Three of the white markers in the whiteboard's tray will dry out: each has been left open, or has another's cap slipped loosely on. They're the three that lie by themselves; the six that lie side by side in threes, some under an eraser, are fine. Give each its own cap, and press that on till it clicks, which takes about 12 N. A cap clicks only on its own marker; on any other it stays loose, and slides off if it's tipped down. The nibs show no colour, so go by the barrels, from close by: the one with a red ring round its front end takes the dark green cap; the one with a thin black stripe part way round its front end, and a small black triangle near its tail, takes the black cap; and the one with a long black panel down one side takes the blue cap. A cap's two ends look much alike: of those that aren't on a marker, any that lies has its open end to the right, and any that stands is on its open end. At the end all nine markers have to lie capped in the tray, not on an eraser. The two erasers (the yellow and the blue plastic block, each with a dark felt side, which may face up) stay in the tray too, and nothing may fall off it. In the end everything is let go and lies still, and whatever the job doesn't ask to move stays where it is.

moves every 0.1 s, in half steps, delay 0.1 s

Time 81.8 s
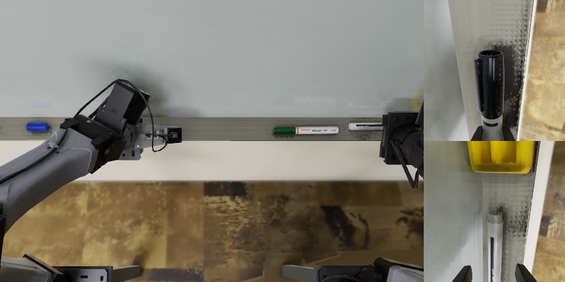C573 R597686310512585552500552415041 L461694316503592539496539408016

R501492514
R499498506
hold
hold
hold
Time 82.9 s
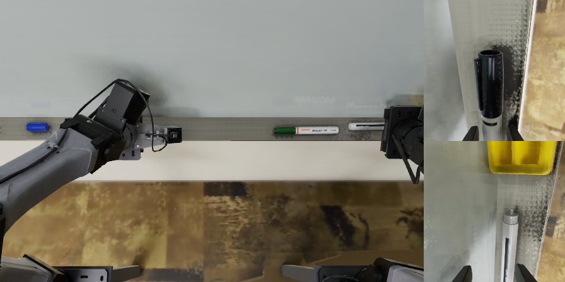C573 R597685313512583555500555416041 L461694316503592539496539408028

L489448491518500501508
L478436487518498501508
L454438484520498502510
L427448478519496504507
L417464475514498508500
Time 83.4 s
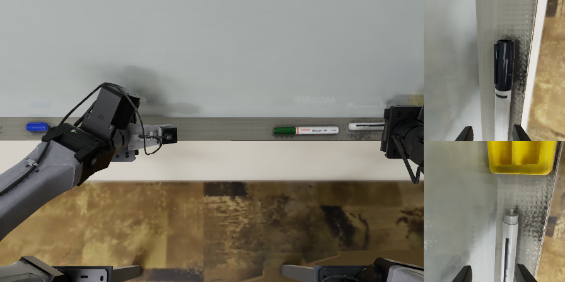C573 R597685313512583555500555416041 L456686314506588547499548412041

L413474486511498509500
L416482493507500508500
L411490494505502507500
L413490494504504505500
L418488494505506503500
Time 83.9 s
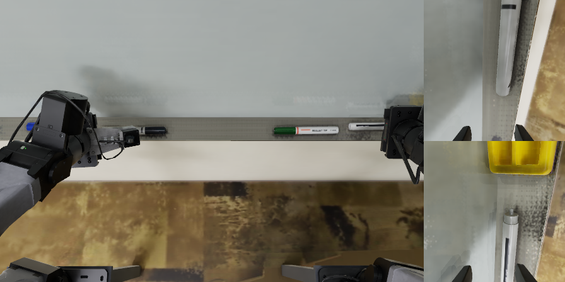C573 R597685313512583555500555416041 L437684313500586551503551414041

L423486497505508503500
L427486502508510502500
L428488504508510502500
L432488505508510502500
L461484507508512502500
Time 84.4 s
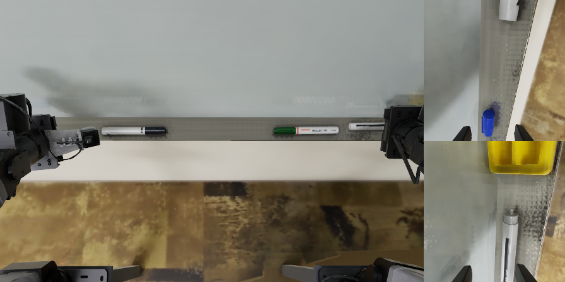C573 R597685313512583555500555416041 L419683313497586550506551414041

L472486516508514502500
L474488524509512501500
L471490530509508501500
L469484533511506502500
L479476536512508503500
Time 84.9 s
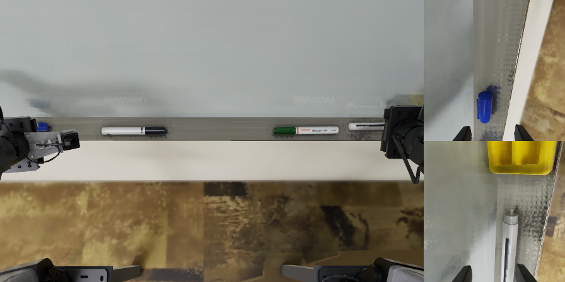C573 R597685313512583555500555416041 L411686312498587549505549413041

L484472535512508503500
L490478533512506503500
L494484531511506502500
L494490531510504503500
L494490531510504503500
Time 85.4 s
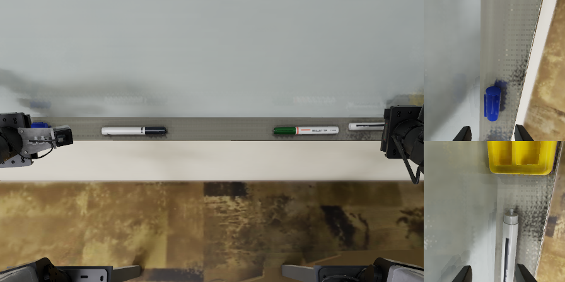C573 R597685313512583555500555416041 L408686315499586551504551414041

L494486534510504503500
L495480529511504502500
L496478527511502502500
L496476523511502502500
L500478521510502503500
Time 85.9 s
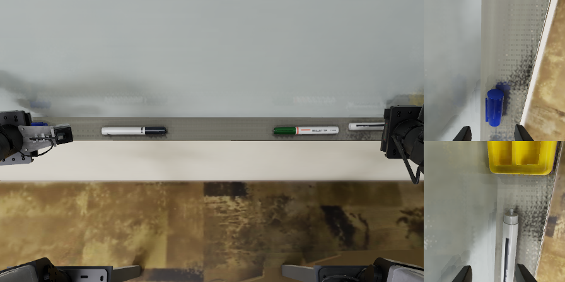C573 R597685313512583555500555416041 L407687317499586551504551414041

L500478521510502503500
L498478520508502502500
L500480516508502502500
L500486512506502501500
L502494504
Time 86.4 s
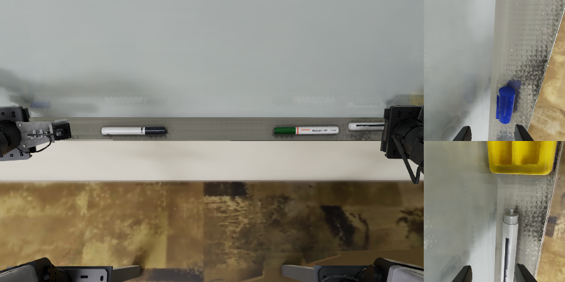C573 R597685313512583555500555416041 L407685319499585553503553416041

L502496501
hold
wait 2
R503514499497500498490 L497510498497502501490
R505528496494502499490 L493522496495504501490
R505536499491502499494 L495532497490504501494
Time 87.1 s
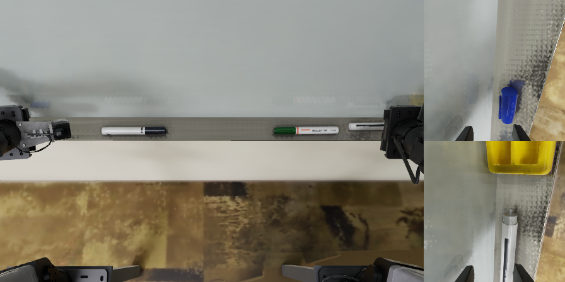C573 R597687313511584553500553415032 L407685320499584554501554416032

R503532502491502499500 L495540497488504500500
R504524505 L495540497487502499500
R506514510498502496500 L495530501490500501500
R506510513499502497500 L497524505493500500500
R507508516499502495500 L497522505493498500500
